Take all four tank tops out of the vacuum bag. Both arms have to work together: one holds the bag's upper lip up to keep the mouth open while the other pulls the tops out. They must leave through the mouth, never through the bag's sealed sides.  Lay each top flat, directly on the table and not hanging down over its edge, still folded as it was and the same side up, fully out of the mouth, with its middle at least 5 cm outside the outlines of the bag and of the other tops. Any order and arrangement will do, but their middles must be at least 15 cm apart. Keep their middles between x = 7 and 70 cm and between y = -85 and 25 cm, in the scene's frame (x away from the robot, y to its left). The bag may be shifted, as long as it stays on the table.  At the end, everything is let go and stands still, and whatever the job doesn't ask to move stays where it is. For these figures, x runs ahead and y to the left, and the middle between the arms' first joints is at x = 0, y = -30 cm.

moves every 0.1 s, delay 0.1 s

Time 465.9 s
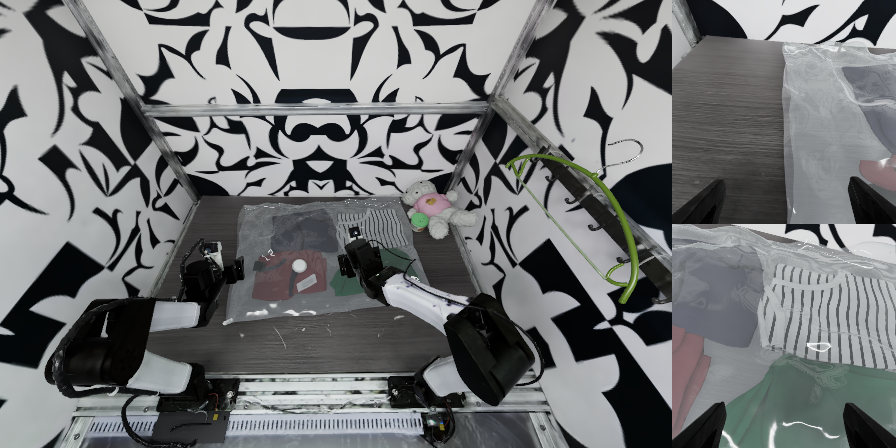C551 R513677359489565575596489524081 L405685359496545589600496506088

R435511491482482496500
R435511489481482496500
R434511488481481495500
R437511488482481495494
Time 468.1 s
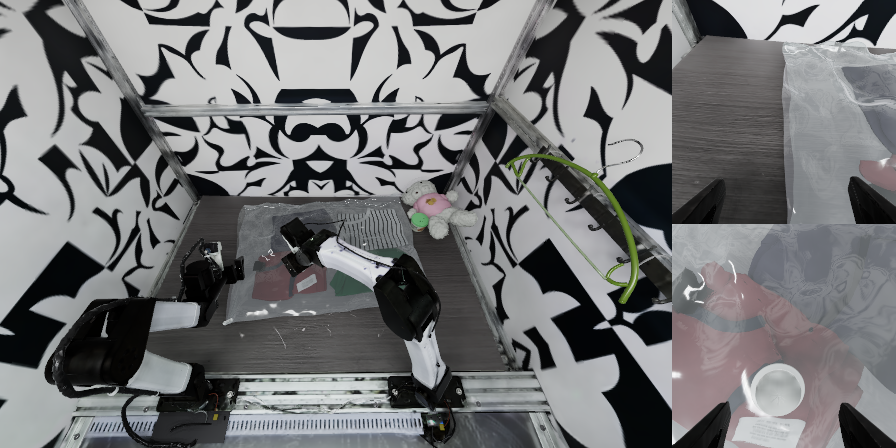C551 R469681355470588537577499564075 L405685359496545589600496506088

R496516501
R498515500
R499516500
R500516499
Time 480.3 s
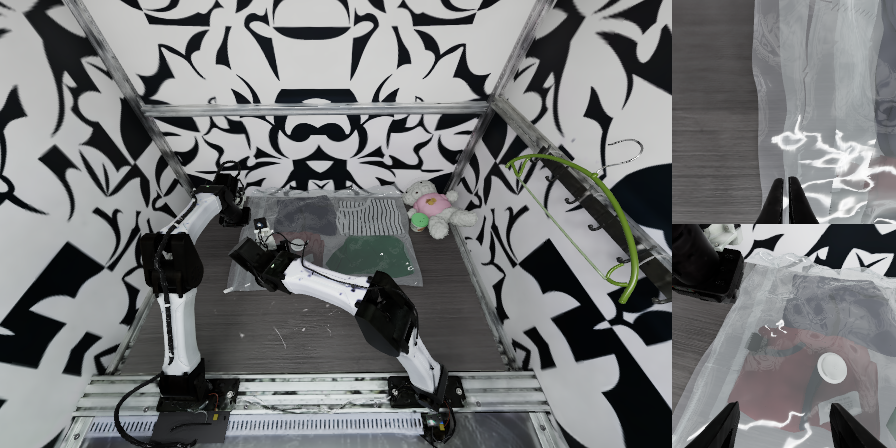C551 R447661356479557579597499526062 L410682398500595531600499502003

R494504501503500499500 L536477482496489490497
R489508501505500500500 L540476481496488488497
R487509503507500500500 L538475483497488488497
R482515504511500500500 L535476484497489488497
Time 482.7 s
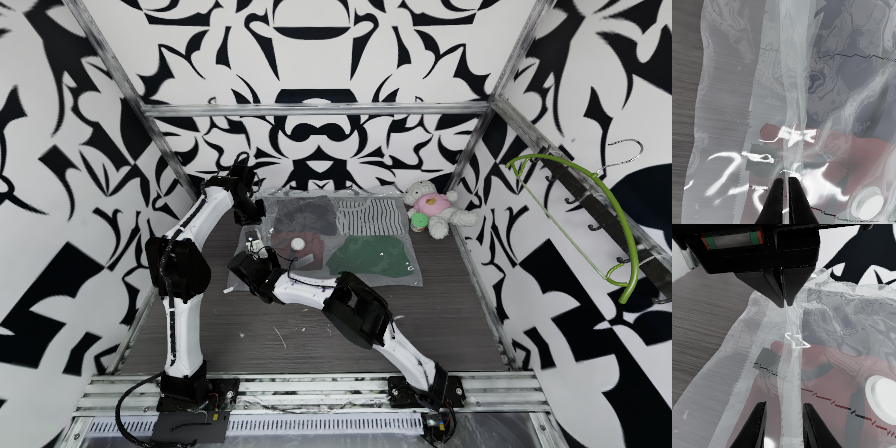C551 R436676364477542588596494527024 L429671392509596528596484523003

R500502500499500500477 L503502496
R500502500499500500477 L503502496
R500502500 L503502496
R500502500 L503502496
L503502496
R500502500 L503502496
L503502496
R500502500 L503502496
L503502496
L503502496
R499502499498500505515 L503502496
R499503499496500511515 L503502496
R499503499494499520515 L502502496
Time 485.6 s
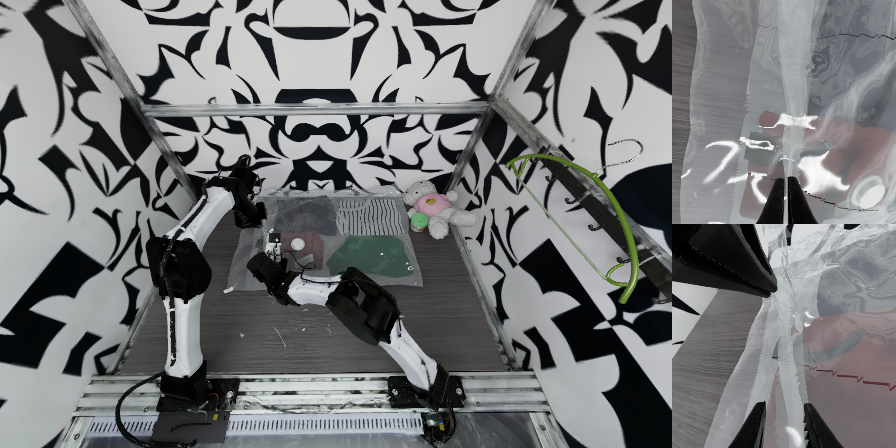C551 R436682363459543580588540523025 L430673388510597522596484523002

R497481503503501506490 L499497507504500500499
R497482503503501506490 L499498507504501500499
R497484503502501506490 L500500507503501500499
R497486503502501505490 L500502507
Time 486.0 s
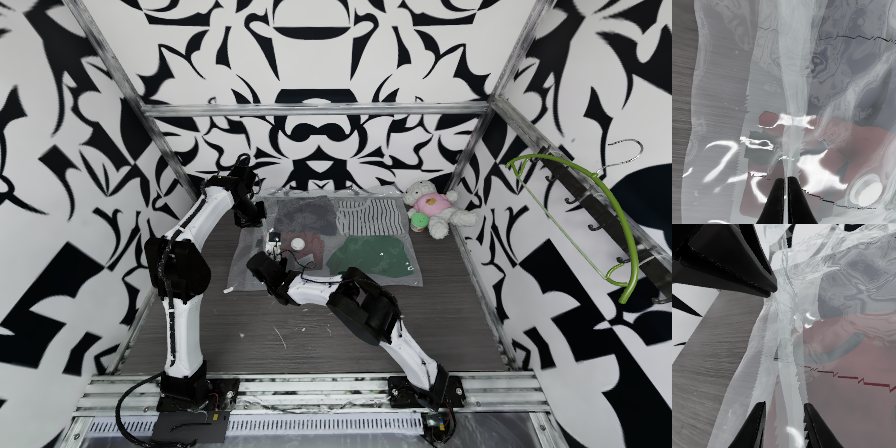C551 R436681363459542581588541524025 L430671388511597523596484523002

R497487503502501505490 L501503506
R497487502502501505490 L501503506
R497488502502501505490 L501503506
R497488502502501504490 L500503505
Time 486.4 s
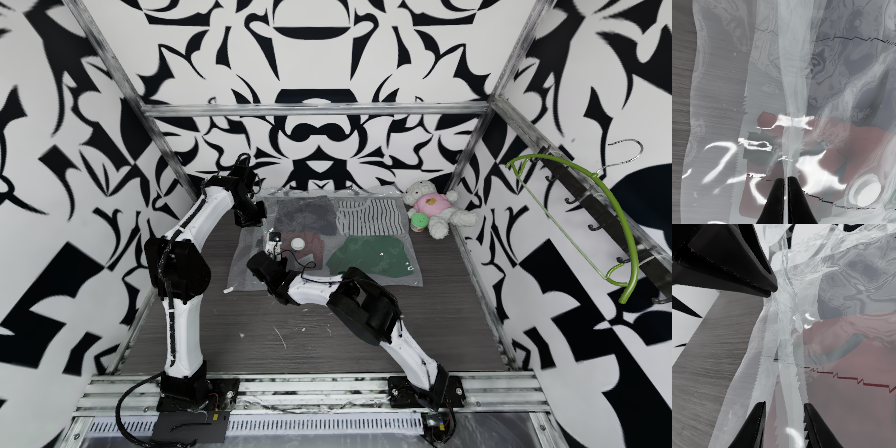C551 R436681364459542581588542523025 L431671389511596524596483522002

R497489502502501504490 L499504504
R497489501502500504490 L498504503
R496489501502500503490 L498504503
R497489501502500503490 L498504503
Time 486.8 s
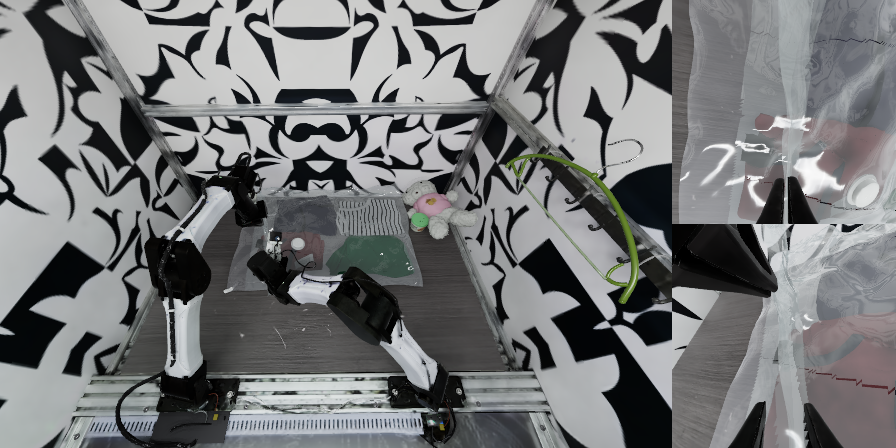C551 R437680364459542581588543522025 L431671389511596525596483521002

R497490501502500503490 L497504503
R497490501502500503490 L497504503
R497490501502500502532 L497504503
R497491501502500502532 L497505503
R497493500502499500525 L497506501
R501525495497497489500 L498508493496499502498
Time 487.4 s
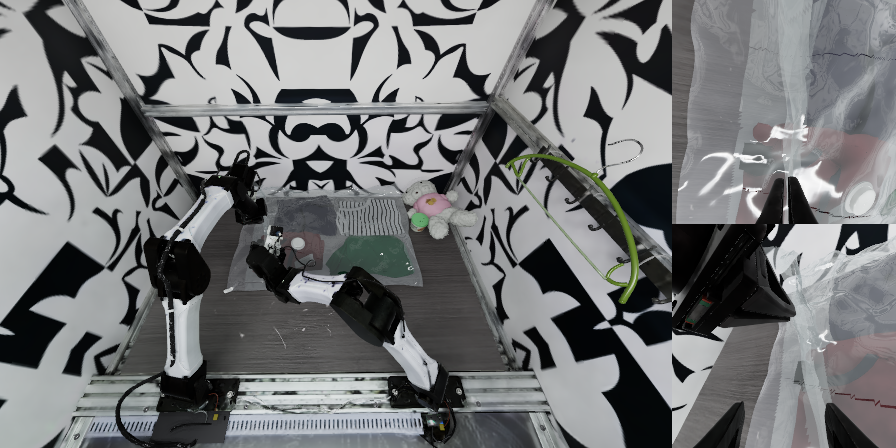C551 R434666366456528585580556523056 L431670392513595530596481520003

R506564493491497478500 L497509489494499503498
R509585493488497472500 L497508490494500503498
R510585493488498473500 L495506491495500503498
R510579493488498475500 L496505493496500502498
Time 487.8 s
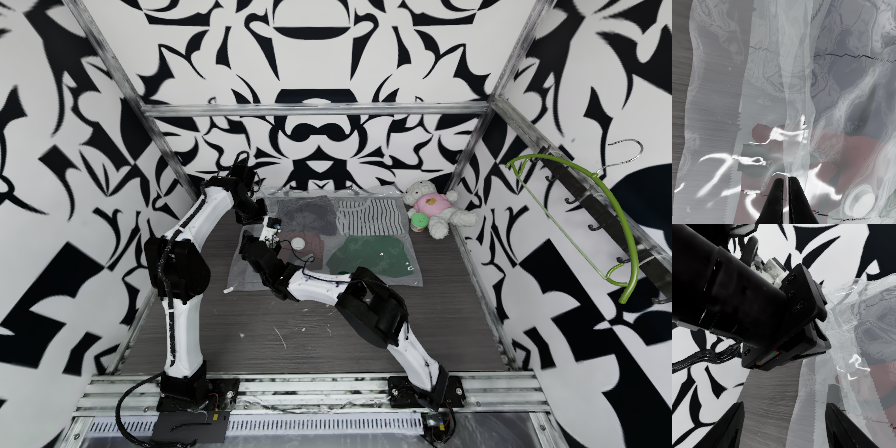C551 R432659366453521586576559527056 L431671391513595528596481522003

R510560494491499474500 L497501496
R509534496496499475500 L498499498
R507512497501500472500 L499498499
R506504498504501468500 L501496500
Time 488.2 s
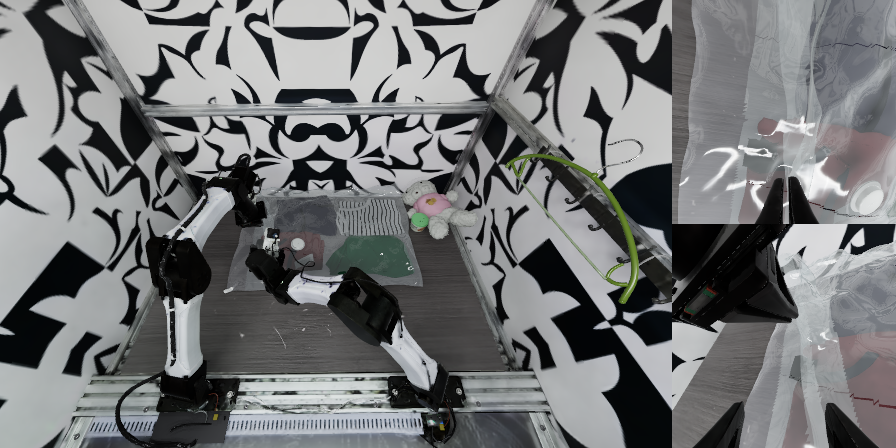C551 R434674365457535583586543526056 L430673390511596525596484522003

R506499499507502464500 L501496501
R508501499508502460500 L501496501
R512506500508503458500 L501496502
R514510501508503456500 L500496502
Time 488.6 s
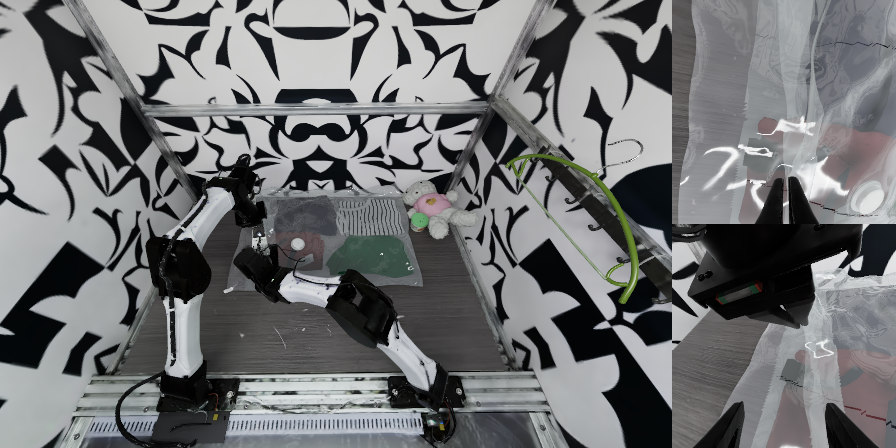C551 R433672365466538586594516530056 L430673390511596525596484522003

R516512501509504456500 L500496501
R516511501509503456500 L500497501
R516509500509503458500 L501498500
R515505500509503459500 L500498500
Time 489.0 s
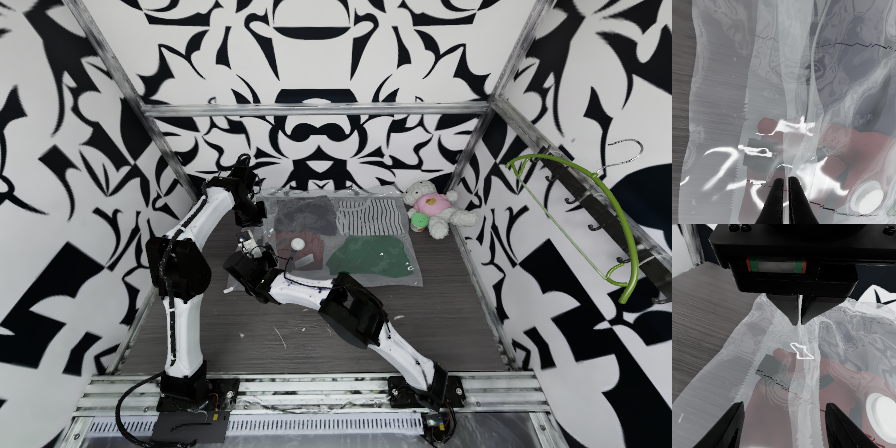C551 R434675365479539590593479531056 L430672390511596525596484522003

R514502501508504465500 L500498500
R513500501507504471500 L500498500
R512499500504504480500 L501498500
R511498500502504486500 L501498500
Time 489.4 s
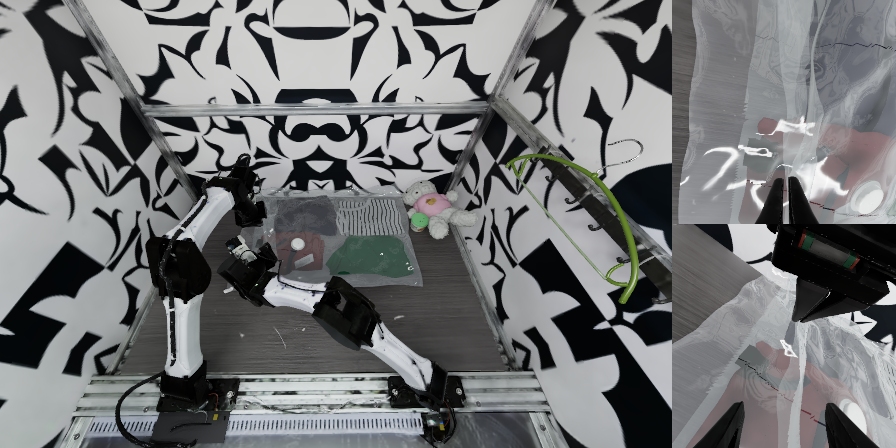C551 R435677365489536593582451528056 L430672390511596525596484522003

R510496500501504491500 L500498500
R508496500501503494500
R508497499500503495500
R507498499500503495500 L501498500
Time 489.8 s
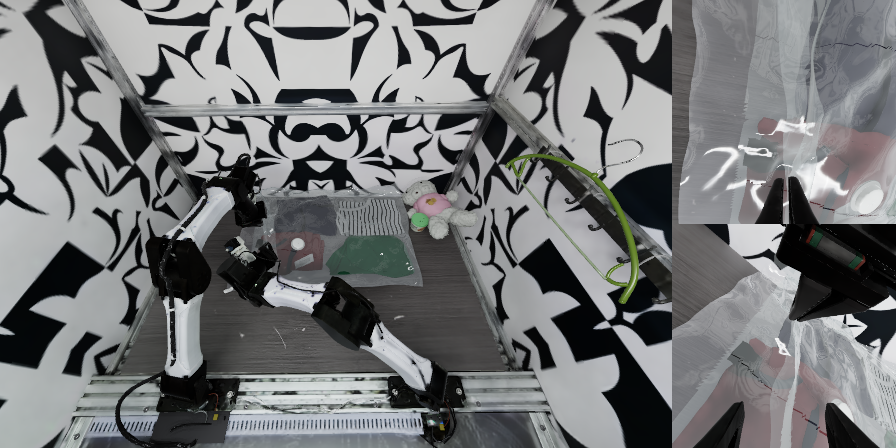C551 R436677366492535593579445527056 L430672390511596525596484522003

R507498499500503496500
R505498499500502497500
R503499499
hold
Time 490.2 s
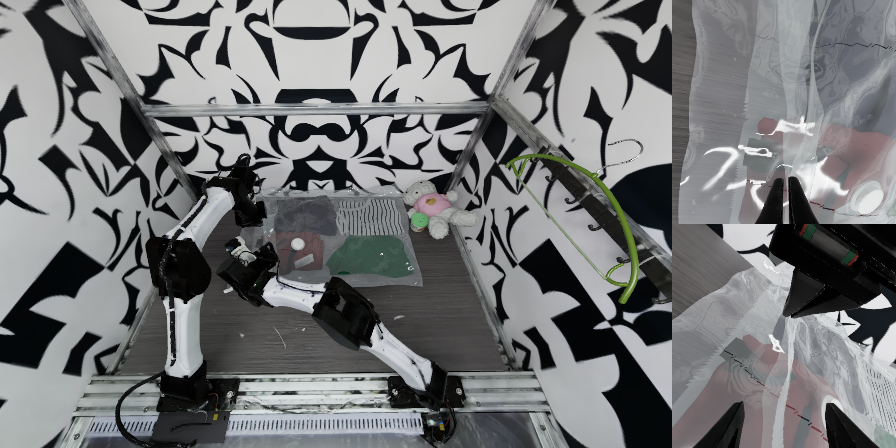C551 R438677366495535594578442525056 L430672390511596525596484522003

hold
R499498500
R499498500
R499498500
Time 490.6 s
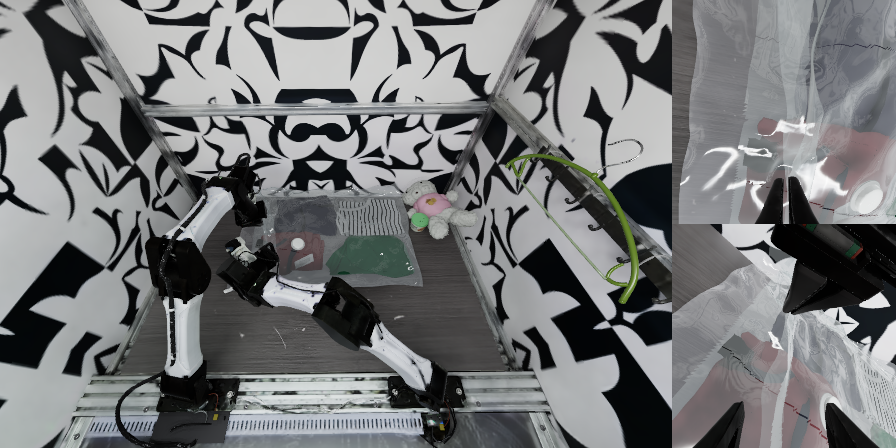C551 R439677365496535594577441525056 L430672390511596525596483522003

hold
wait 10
R499498500498500506500
R499498500497501511500
R499497500494501519500
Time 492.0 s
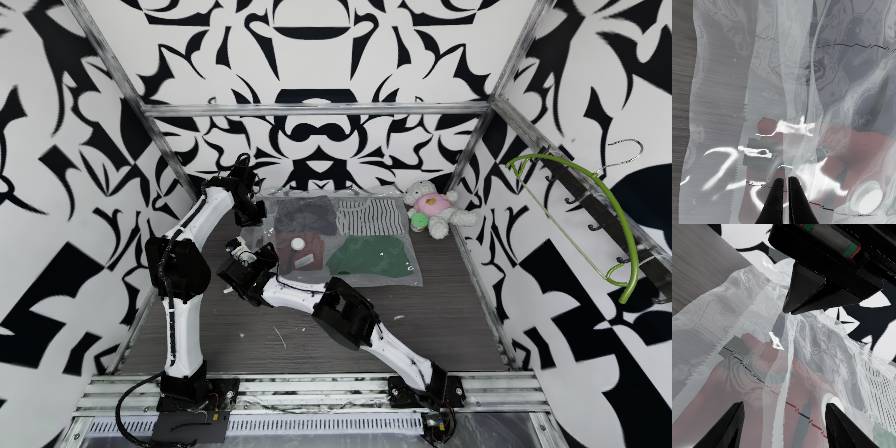C551 R438677365496535594579444525056 L430672390511596526596483522003

R500496500492501525500
R501494500491501528500
R501490500491501531500
R501487503492502528500
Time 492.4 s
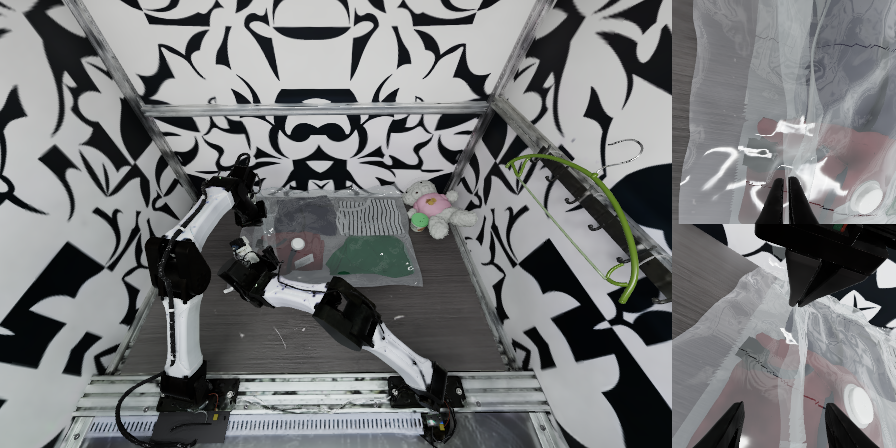C551 R437679364489540591589462527056 L430672390511596526596483522003

R502487504493502524500
R502490504495501517500
R503493502497500510500
R504494502498499505500
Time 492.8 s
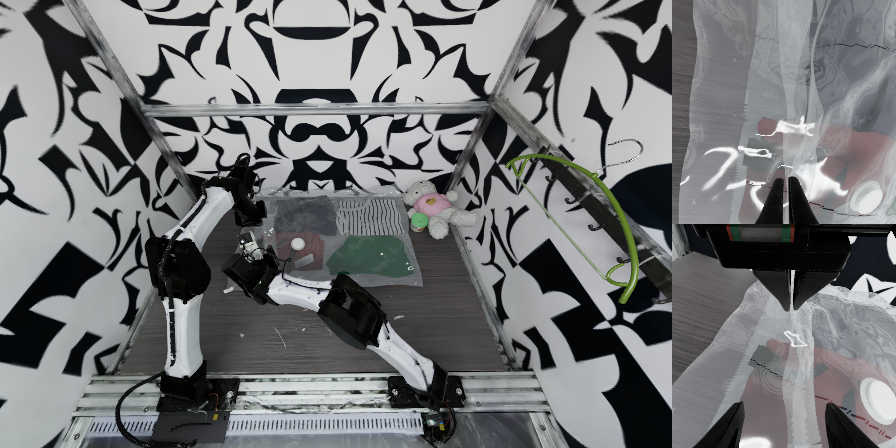C551 R436677364483542589595483526056 L430672390511596526596483522003

R504493503499499503500
R505492503
R505491503
R505491503
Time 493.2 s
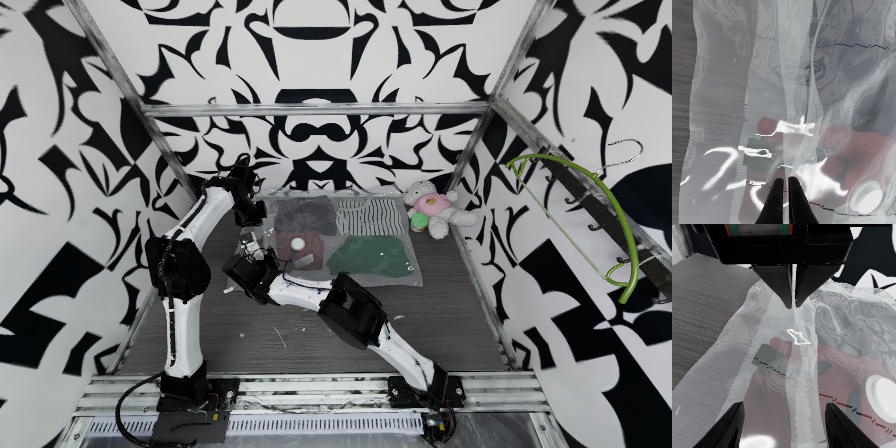C551 R436677364481543588595486527056 L430672390511596526596483522003

R502493502
R501498501
R500503499
R500505499
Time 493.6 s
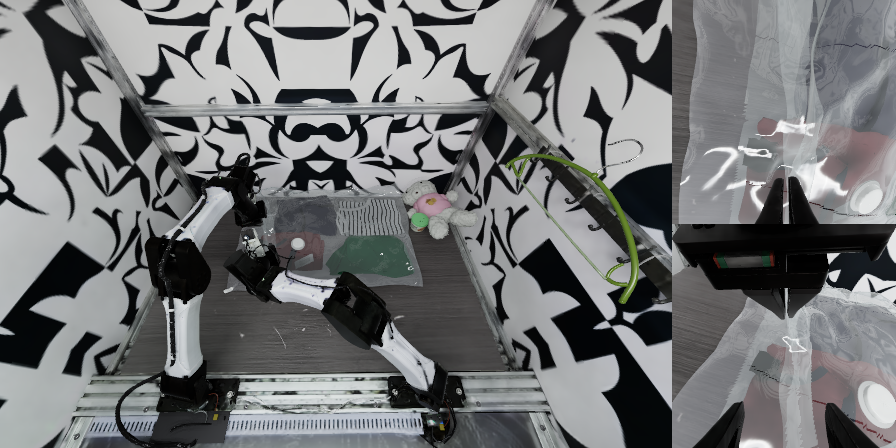C551 R436674365480542589596488527056 L430672390511596526596483522003

R500503499
R500503500
R500502500
R500502500
R500503500
R500502500
R500502500
R500502500
R500502500
R500502500
R500502500
R500502500
R500502500
R500502500
R500502500500500499460
R500502500500500500460
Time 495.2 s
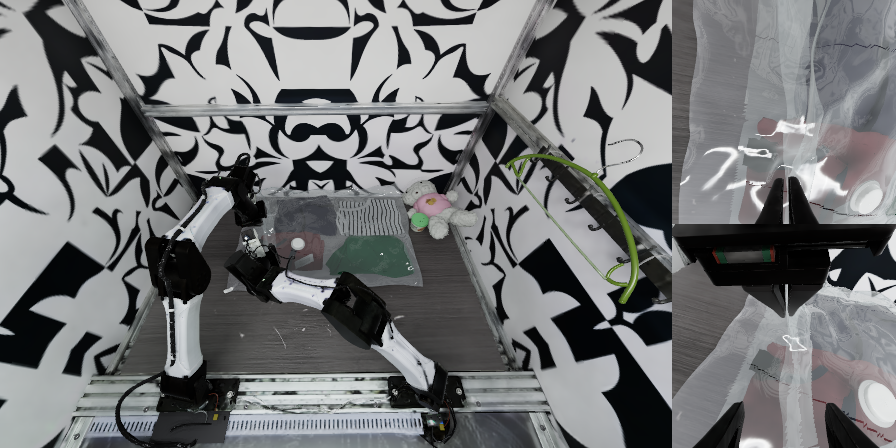C551 R436675364480542589596488527046 L430672390511596526596483522003

R500502500500500500464
R500502500500500499483
hold
hold
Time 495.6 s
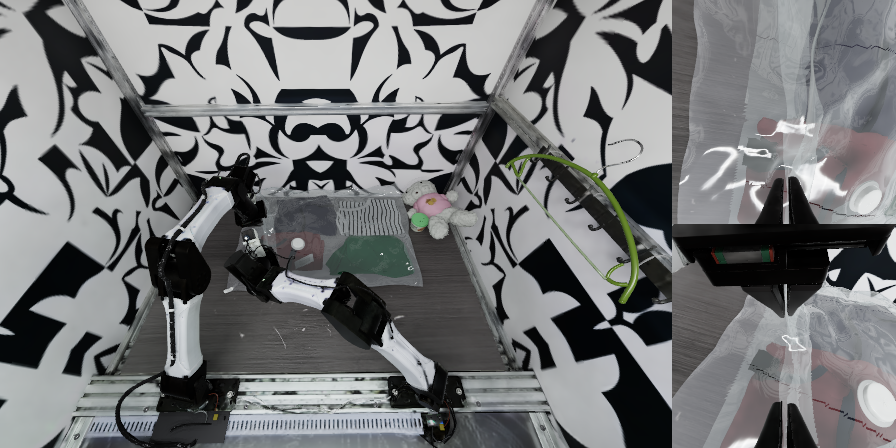C551 R437675365481542589596488527002 L430672390511596526596483523003

hold
R499502499
R499502499
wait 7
L499500500500501501540
L499500500500501501540
L499500500500499500528
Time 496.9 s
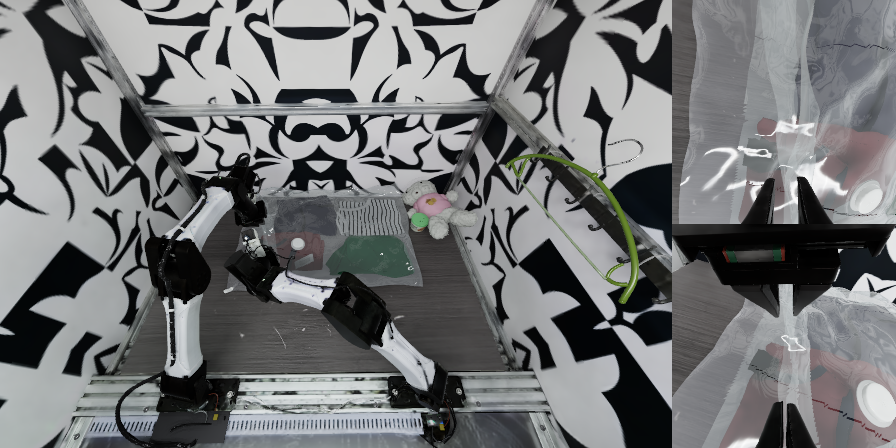C551 R437675365481542589595487527001 L430672390511596526596483521028

hold
L499500500499497500500
hold
hold
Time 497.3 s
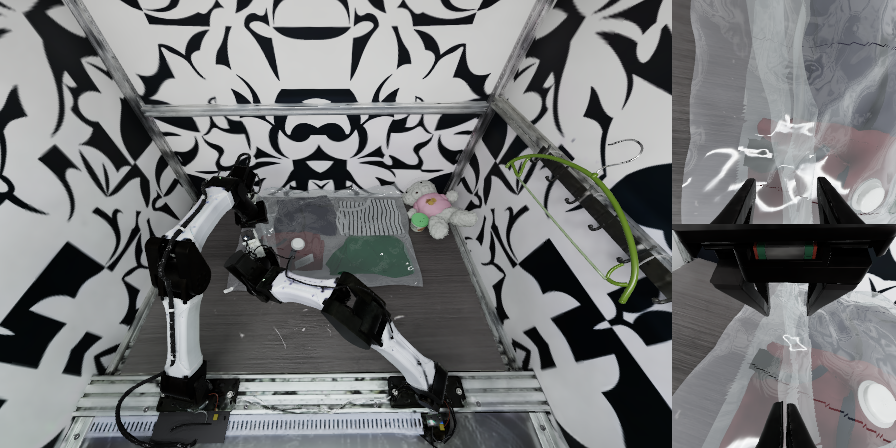C551 R437675364480542588595487527001 L430672390511596525597484520043

hold
L500499502
L501500502
L498489500
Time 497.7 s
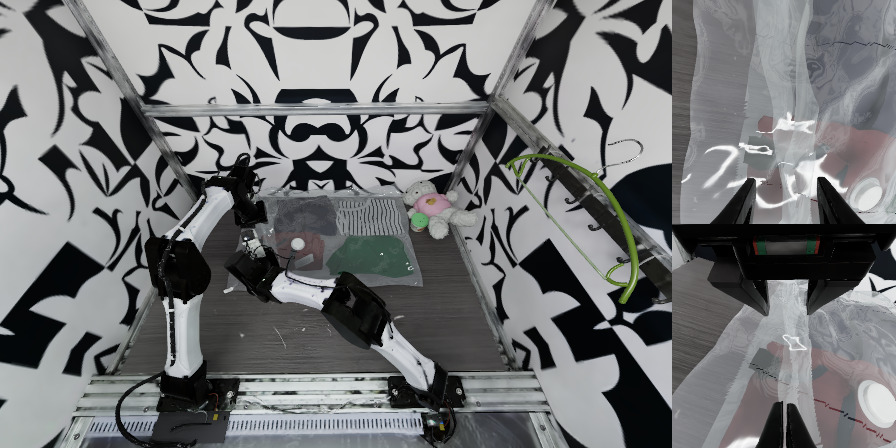C551 R437675364480543588595487527001 L430671390511596525596483522043

L495478496
L491463493
L488457488
L471472484496504501500
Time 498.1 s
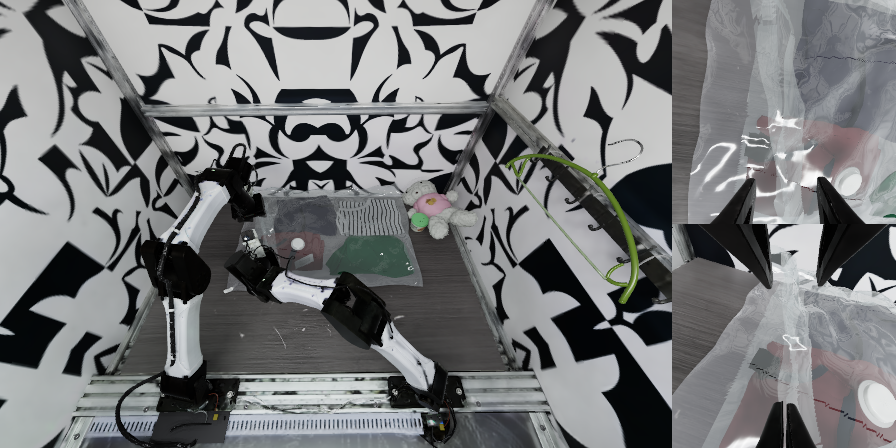C551 R437675364480543588595487527001 L430660390512595530596481522043

L455492481493507501500
R507491501498501506499 L444515478490511502500
R513483502496501512499 L442516480492514501500
R521469501493500520499 L459522480495517500500
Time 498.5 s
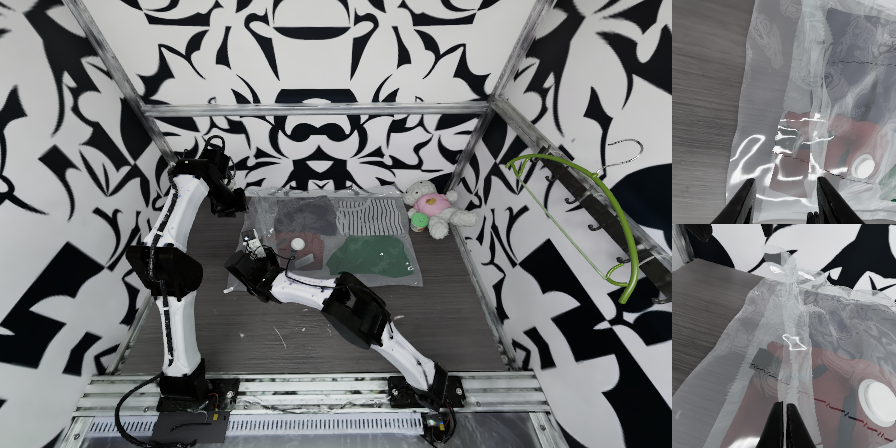C551 R437676364481543588596488527001 L415656387511596525596483521043

R525449503492499528499 L475526481497519498500
R521424505493498537499 L503532483498517498500
R515413504493498541499 L522534491501514497500
R508415501492497542499 L535534496502510497500
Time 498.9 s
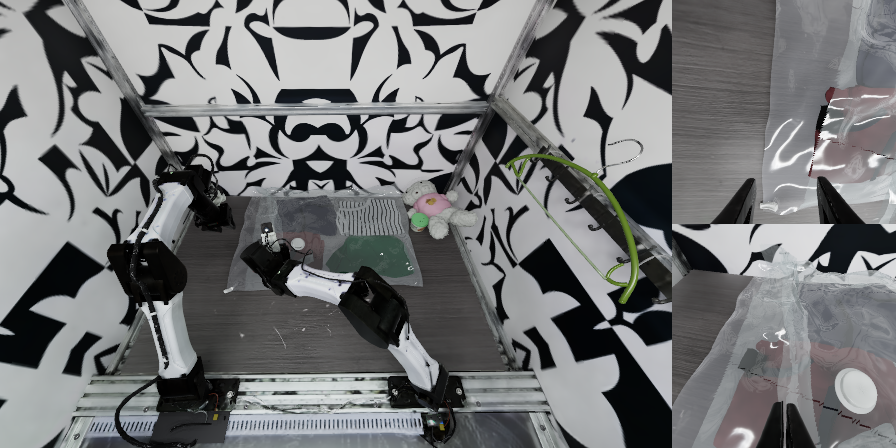C551 R446669366474547585597510524001 L405668379514598513598484512043

R504422498490496540499 L539533498503508497500
R504429496489495539499 L538531500503506497500
R505430496488494538499 L536532499502504496500
R506424496488495539499 L531526499502502496500
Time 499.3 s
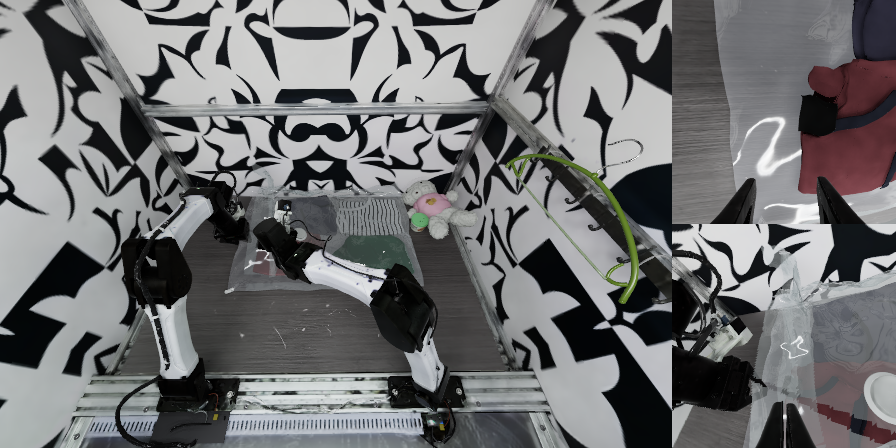C551 R448648368459541581586547520001 L417681376517598508598483504043

R507417496489495540499 L528523499502501496500
R508410496491495541499 L519513500502501497500
R511399496493496543499 L511508501
R517392495495497542499 L504503501
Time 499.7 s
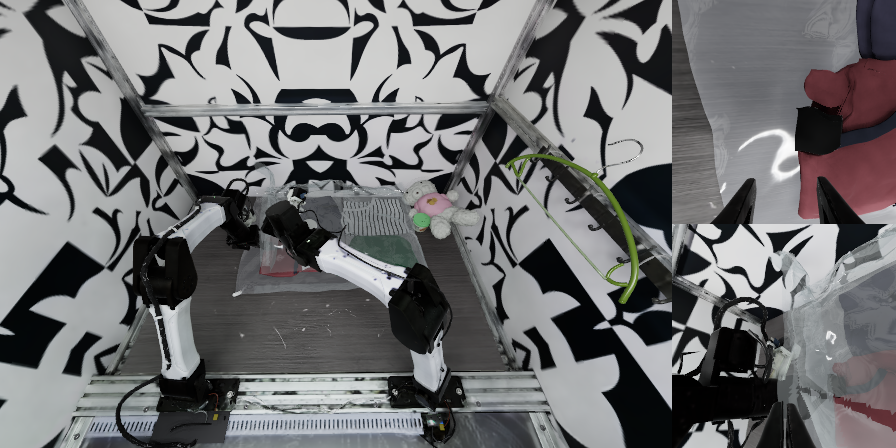C551 R450635370446538575566574510001 L425688375519598508598481501043

R521396493495497539499 L502503499
R526405492496496534499 L501503498
R531412491496496531499 L501503497
R536416490496496528499 L501502498
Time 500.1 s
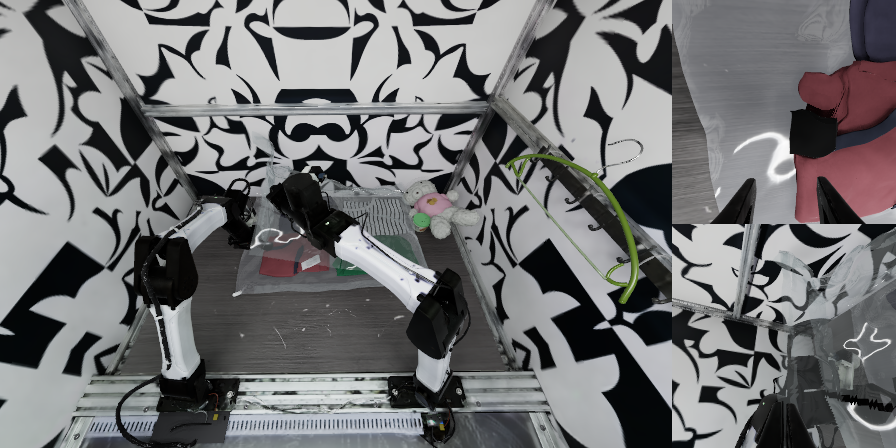C551 R456609372438521575536593503001 L425688375519598509598481501043

R539415489496497527500
R539415491498503526499
R540417493499510525500
R535429494500513521500
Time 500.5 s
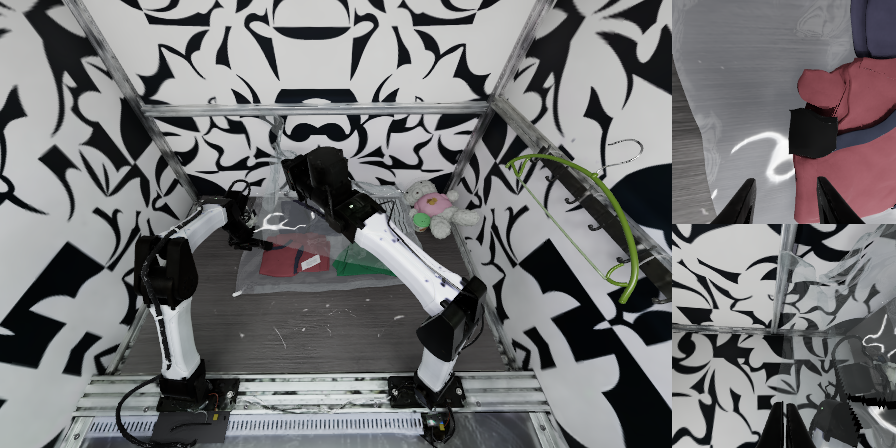C551 R466589374437510577512599497001 L426689375520598508598480501043

R534439498501515518499
R525461499501510511499
R515481499500506506499
R508493499
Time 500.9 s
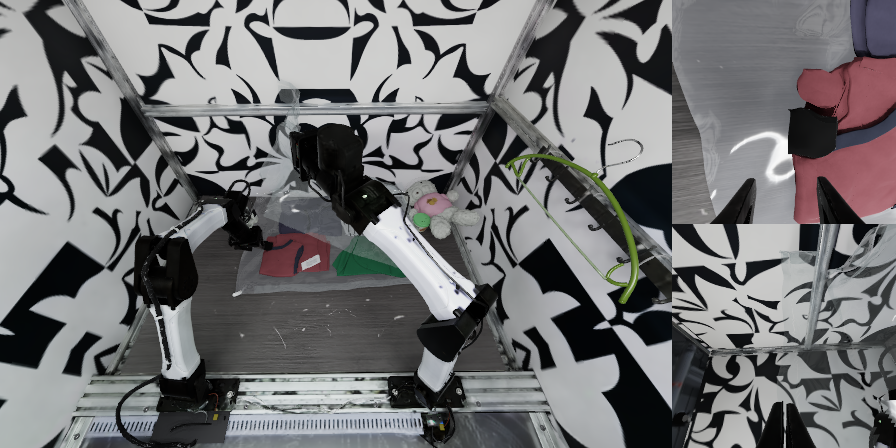C551 R474572374446499584494600497001 L426689375520598508598480501043

R505497498
R504495498
R503494497
R503494497
